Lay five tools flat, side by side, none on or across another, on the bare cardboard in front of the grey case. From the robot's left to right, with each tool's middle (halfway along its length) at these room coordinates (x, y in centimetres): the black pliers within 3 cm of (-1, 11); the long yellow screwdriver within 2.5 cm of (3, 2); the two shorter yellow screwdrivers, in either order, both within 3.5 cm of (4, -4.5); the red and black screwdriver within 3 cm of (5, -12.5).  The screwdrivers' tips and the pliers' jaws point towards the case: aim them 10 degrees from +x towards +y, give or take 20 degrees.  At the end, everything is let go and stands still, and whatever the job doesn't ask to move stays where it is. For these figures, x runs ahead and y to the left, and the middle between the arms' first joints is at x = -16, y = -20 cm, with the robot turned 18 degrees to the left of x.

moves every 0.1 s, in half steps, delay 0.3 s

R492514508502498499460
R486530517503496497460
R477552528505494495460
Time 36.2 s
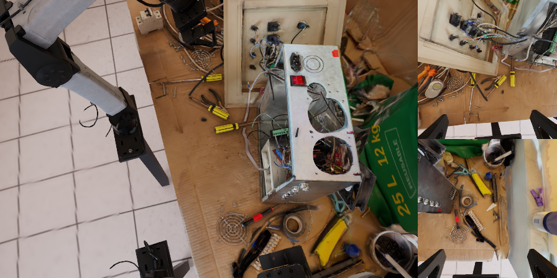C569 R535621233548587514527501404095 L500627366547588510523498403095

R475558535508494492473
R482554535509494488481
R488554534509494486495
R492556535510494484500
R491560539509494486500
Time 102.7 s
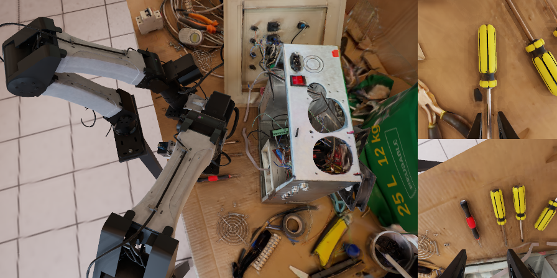C569 R497677305503600506513494599048 L490701343540590483463499407020

L477436509
L468426513499492506500
L468432515497486514500
L454460514494476527506
L444476520492468535506
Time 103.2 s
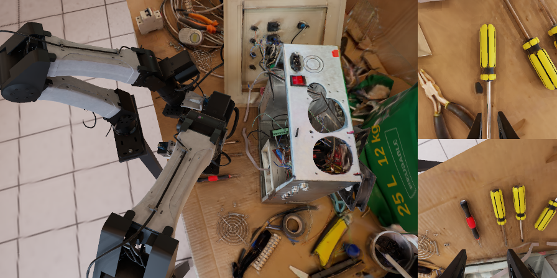C569 R497677305503600506513494599048 L489696344542589485465500406020

L444482528496462536500
L447482535498458534500
L448486537498458534500
L447486541500456533500
L460488530492430527500
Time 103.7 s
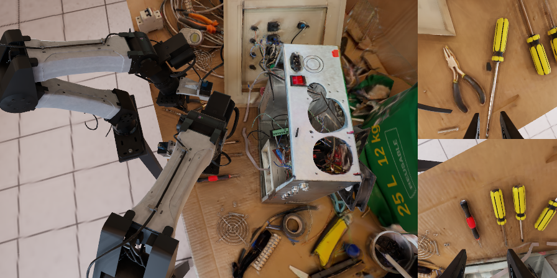C569 R497677305503600506513494599048 L482689349532594490483495402025

L474490516483406519500
L484492507476384513500
L491492504473370510500
L495492505473364510500
L497492505473360508500
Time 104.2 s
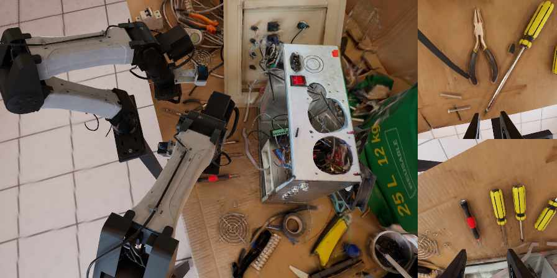C569 R497677305503600506513494599048 L476688355522598495519491402025

L497490505473360508500
L499490506473358508500
L486488517483384512500
L474486531494410517500
L463488543503430523500
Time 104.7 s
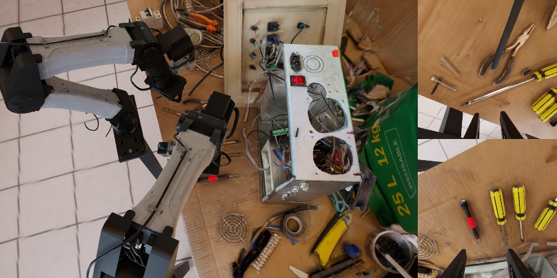C569 R497677305503600506513494599048 L474689355521598497587480455025

L454490547506442526500
L453496544508450527500
L456500541511456525500
L461502534509464523500
L469506526508474518500
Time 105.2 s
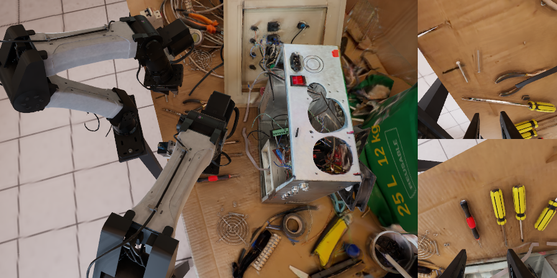C569 R497677305503600506513494599048 L469688362512599503599488500025

L477508521507482514500
L482512516506488512500
L482516514504490511500
L481520510502492511500
L481520510502492511500
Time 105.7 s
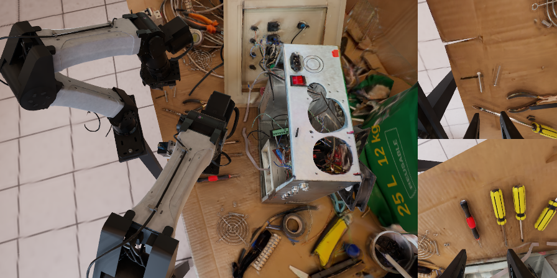C569 R497677305503600506513494599048 L465689366504600509599494514025

L484516508502494509500
L484510507502494509500
L486504505503496507500
L485502505501496506500
L485502503500496508500
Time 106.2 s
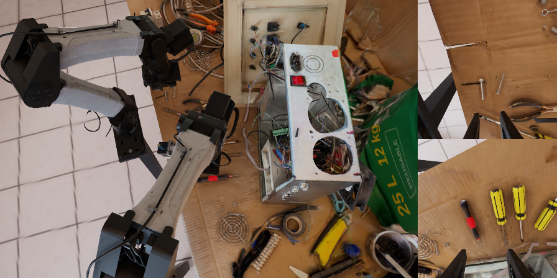C569 R497677305503600506513494599048 L464692367502600509599496516025

L483502502500496508500
L485502501500498508500
L488502499499498506500
L490502498
L493502496
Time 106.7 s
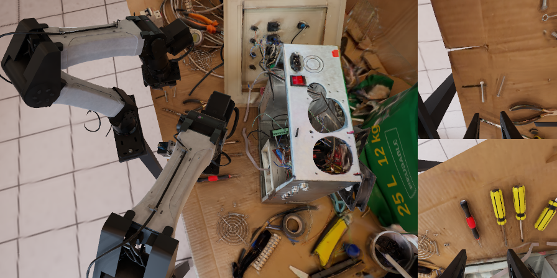C569 R497677305503600506513494599048 L464693368501599511598497518025

L497500497
hold
hold
hold
hold
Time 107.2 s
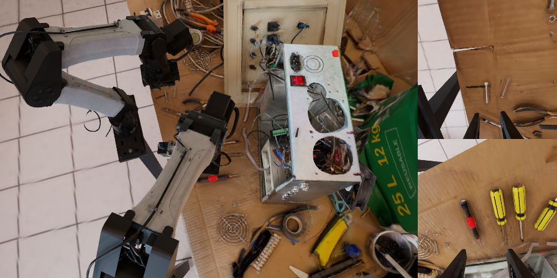C569 R497677305503600506513494599048 L462693368499600510598499519025

L500506500
L500512500
L500518502
L503518505502498499500
L506518508
L508518508503498495500
L508518508503498495500
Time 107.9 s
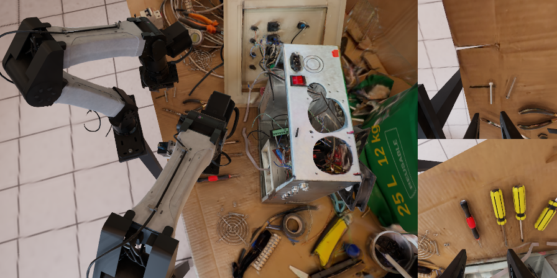C569 R497677305503600506513494599048 L461695367497600508598501519025

L508518508503498495500
L510518509503498495500
L510518509503498495500
L510512509503498495500
L510512509503498495500
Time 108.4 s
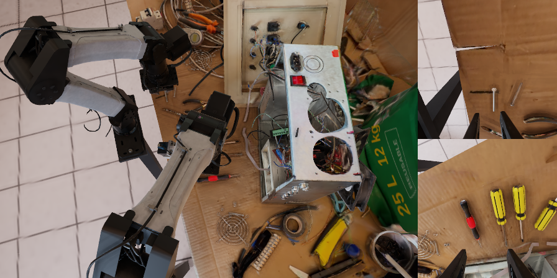C569 R497677305503600506513494599048 L460699367497600508598501520025

L510514509505498495500
L511518507
L509518506
L510518509
L512512509
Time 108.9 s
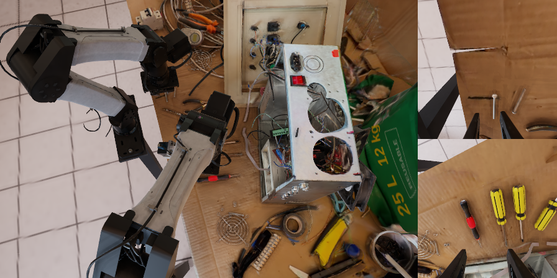C569 R497677305503600506513494599048 L460701367497600508598501522025

L512512509
L512512509
L511514507
L509516506
L509518506
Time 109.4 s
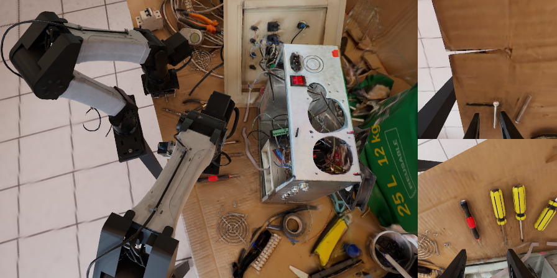C569 R497677305503600506513494599048 L460704367497600509597501522025

L500500500500500500500
hold
L500498500
L501496502
L502494500
L502492500
L502494500
L502494500500500498475
L503494503500500498475
L503494503502500499489
L505494503
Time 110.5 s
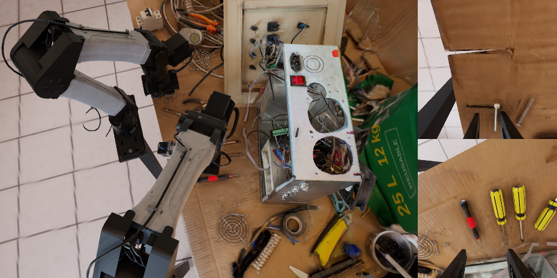C569 R497677305503600506513494599048 L460705367497600508597501522011

L507494504
L505496503
L505496503
L505496503
L505496503
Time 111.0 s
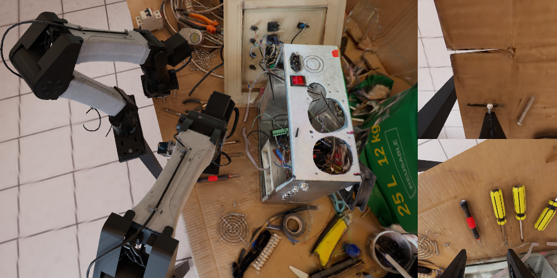C569 R497677305503600506513494599048 L460704367497600508597501523002

L503498503
hold
hold
hold
L500488508500504498499
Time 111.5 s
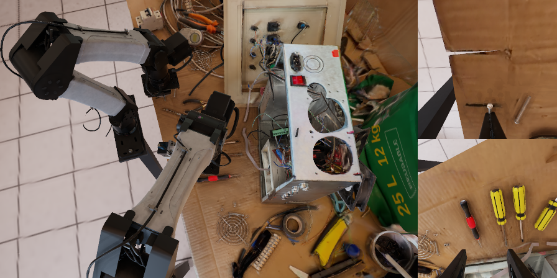C569 R497677305503600506513494599048 L460704367497600509597501523002

L498476516500508498499
L498478524500510498499
L496488526499510498499
L492502519498512500499
L492506515496512501499
L499506512496510499499
L502510511499508498499
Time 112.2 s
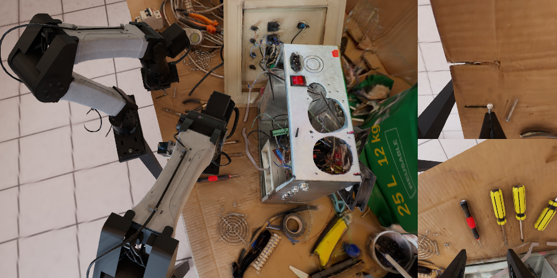C569 R497677305503600506513494599048 L460700372499599511598499521002

L506514512499508496499
L506520512499508496499
L504520507499506498499
L503516503497506497499
L500514498
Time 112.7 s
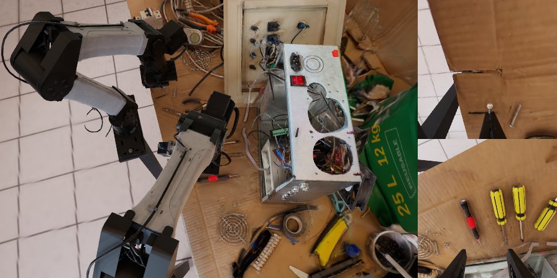C569 R497677305503600506513494599048 L460701374499599511599499517002

L499512496
L499512496
L499512496
L497512493
L497510493
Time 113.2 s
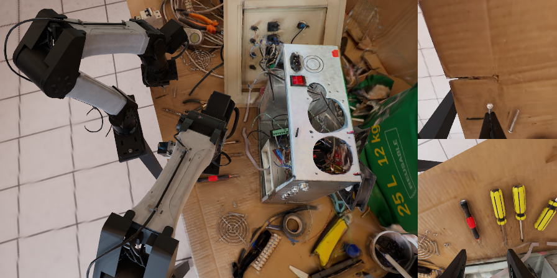C569 R497677305503600506513494599048 L460702375500599512599499515002

L501504496
hold
hold
hold
hold
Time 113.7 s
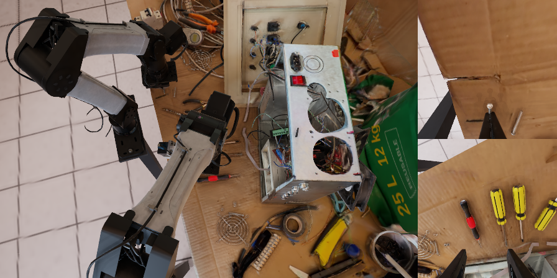C569 R497677305503600506513494599048 L460703374500600509599498514002

R503502521498504501500 L500504502
R507504541497508503500 L500508502
R511506568495514503500 L500506502
R510506578495518505500 L498504500
R505506565495516505500
R500508564493518504500 L498502500502498500519
R498510563490518506500 L498502500502498500519
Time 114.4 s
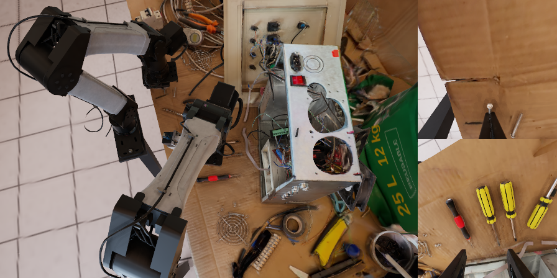C569 R501678315502600505519495598048 L460704375500600509599498514002

R498510563490518506500 L498502500500498500514
R498520563488518506500 L500474498
R497526559486520507500 L500448498
R493524546488516506500 L500442498
R489538528488512506500 L503424505500500498500
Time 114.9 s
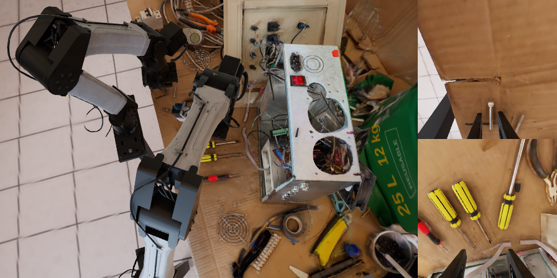C569 R504679329501600504528496596048 L460705374500600509599498514020

R486546509488508506500 L498422501498500500500
R486538505491506504500 L494438499
R487526503495504503500 L493444504497500497500
R487510503 L490452508494502499500
R486504505 L492450515495502497500
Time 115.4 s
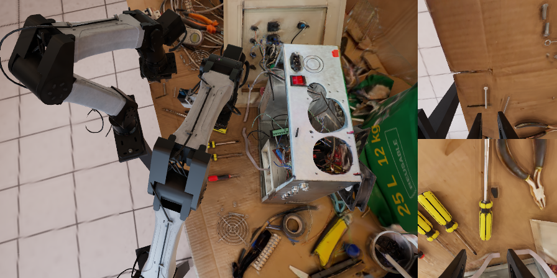C569 R506686338499600499537502593048 L461692377503599512599495515020

R486504505 L500452516497504495500
R486504505 L501468506497506497500
R489502504 L499476504494506499500
R491502502 L499478504494504499500
R498502500 L502476511
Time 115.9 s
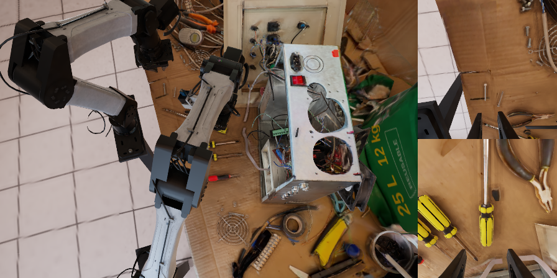C569 R505687338499600498538502593048 L460685379504599511598494516020

L504474511
L504476511
L502476511
L502478509
L503482505
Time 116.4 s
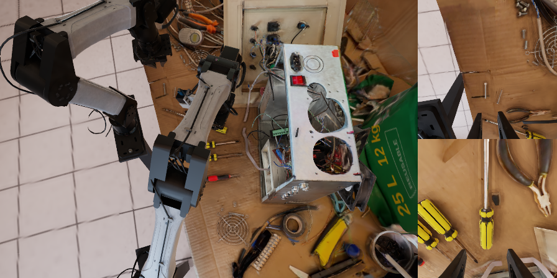C569 R504687338499600498537502593048 L459682381505599509599494516020

L503486503
L502490500
L504490501
L503490503
L503490503
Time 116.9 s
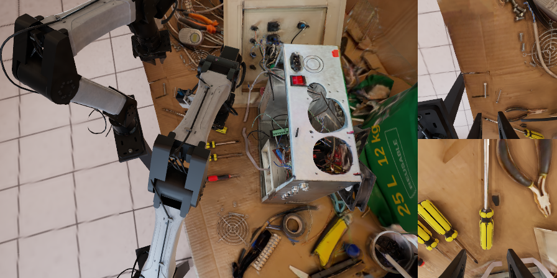C569 R504687338499600498537502593048 L459681382505599509599494515020

L503492503
L502494500
hold
hold
hold
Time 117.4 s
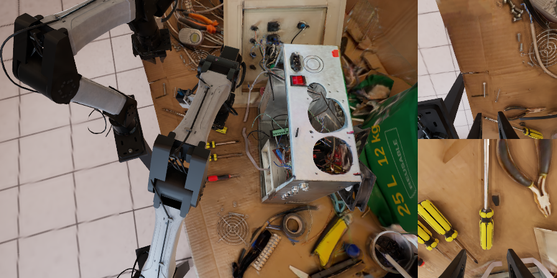C569 R504687338499600498537502593048 L460679382505599509599493515020

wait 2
R496520501
R496534501
R496534501
R497530505
R498524510
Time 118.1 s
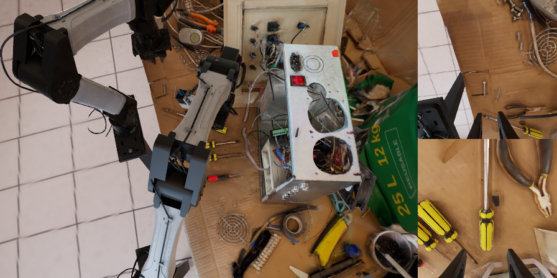C569 R504689338499600498537503593048 L460679382505599509599493515020

R498522510
R496522507
R496520507
R497518505
R497518505
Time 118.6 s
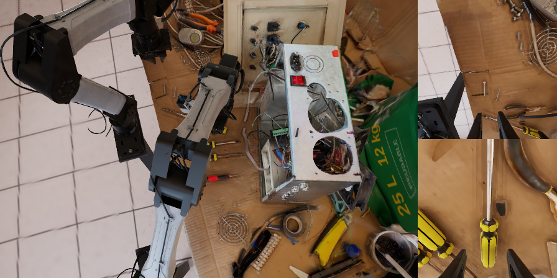C569 R504695338498600497537503593048 L460679382505599509599493515020

R497518505
R497514505
R497510505
R495504503
R495502503
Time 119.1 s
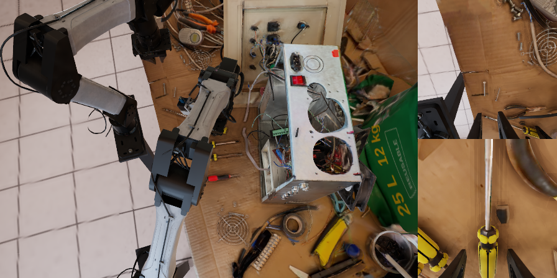C569 R504699338498600497537503593048 L460679382505599509599493515020

R496502501
R496500501
R496500501
R496498501
R496498501
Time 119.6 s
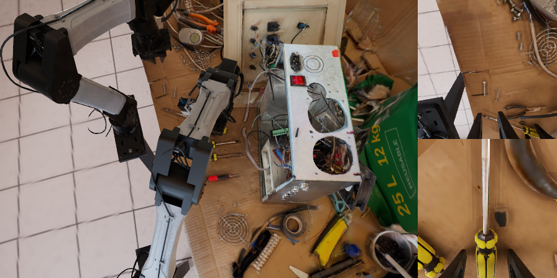C569 R504699338498600498538503593048 L460679382505599509599493515020

hold
hold
hold
hold
hold
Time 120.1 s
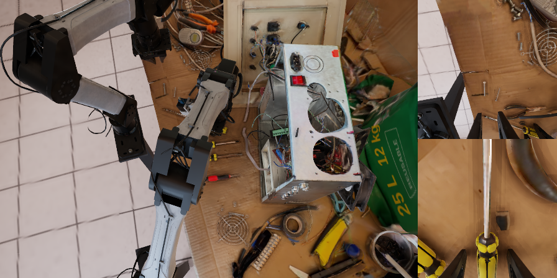C569 R503700338498600498537503593048 L460679382505599509599493515020

hold
R500498500500500500460
R500498500500500500460
R500498498498500500471
R500496500500500500481
R500496500500500500481
R500496500500500500481
hold
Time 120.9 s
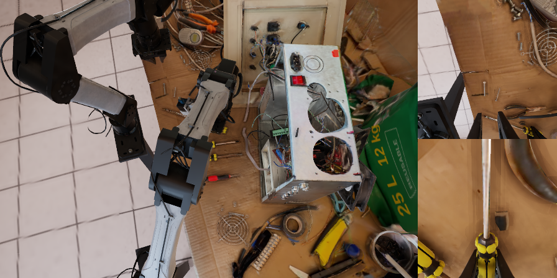C569 R503700339499600498538502593020 L460679382505599509599493515020

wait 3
R500478500
R500460500
R501446502
R503438507
R486430491502514499490
R469424474502528499490
R453436462502542499490
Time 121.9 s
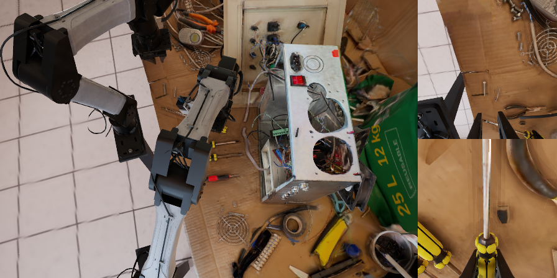C569 R503695338498600496537504593020 L460679382505599509599493515020

R449452455505550497490
R450472458505556497490
R455488463507558497490
R457490473509560496490
R456488477512560494490
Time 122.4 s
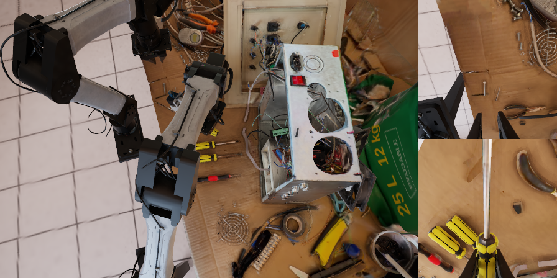C569 R495687331497600494553507584020 L460679382505599509599493515020

R457490498514562495490
R460496513514562495490
R478498524514586493490
R491498521512610494490
R502494517512630494490
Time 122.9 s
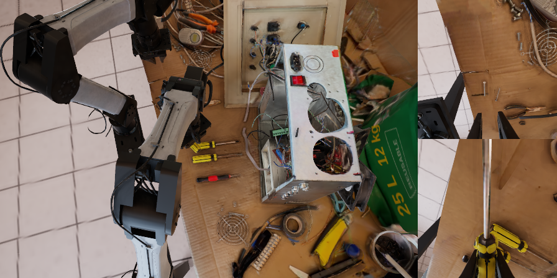C569 R484687322497600493580507560020 L460679382505599509599493515020

R508490516510640494490
R507490514510644494490
R507490514510646494490
R507490514510646494490
R507490516510646494490
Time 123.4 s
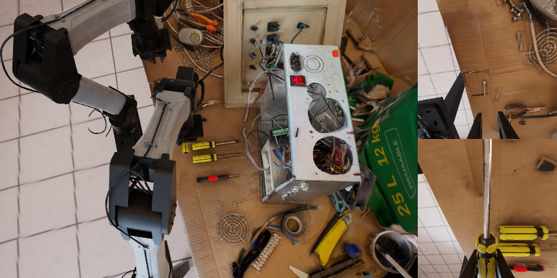C569 R482688322498600495600502493020 L460679382505599509599493515020

R507490514510648494490
R509490514510648494490
R514498538510624494490
R518504554510596494490
R519504558510564494490
